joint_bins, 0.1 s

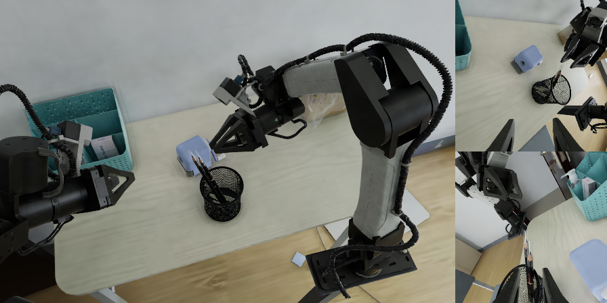R joints 14 111 65 -51 -82 -61, 265 -69 143, -27 95 -14, 80 13 -59, 24. L joints -32 47 36 -28 19 -31, 205 120 189, 45 -66 -60, -33 -75 58, 40. Camera -122 2 740, 52 -13 -84, -23 -97 0

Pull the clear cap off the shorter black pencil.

130 133 133 115 128 116 66 128 128 128 128 128 128 108
